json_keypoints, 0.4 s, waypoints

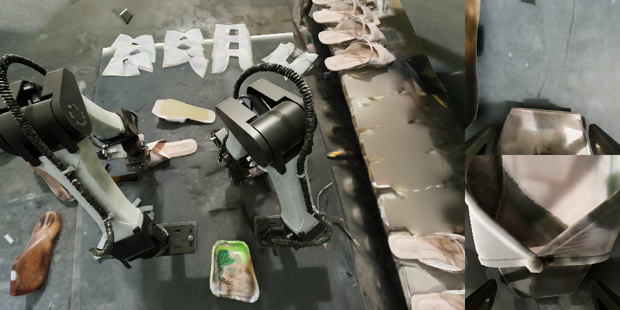R 222 -58 19, 2 -6 -100, -96 -27 -1, 94. L 292 336 19, -5 26 -96, 98 18 0, 94. Camera 59 -1 745, 29 -6 -95, -7 -100 4
{"right": {"points": [219.1, -50.6, 138.4, 276.8, -42.5, 19.1, 167.2, -73.8, 18.4]}, "left": {"points": [298.1, 304.9, 134.9, 347.9, 346.6, 19.0, 235.7, 326.1, 19.5]}}

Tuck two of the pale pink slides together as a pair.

{"right": {"points": [219.7, -50.7, 131.3, 276.8, -43.6, 11.6, 166.9, -74.0, 11.6]}, "left": {"points": [300.9, 305.4, 128.4, 350.8, 346.5, 12.4, 238.6, 326.1, 12.9]}}
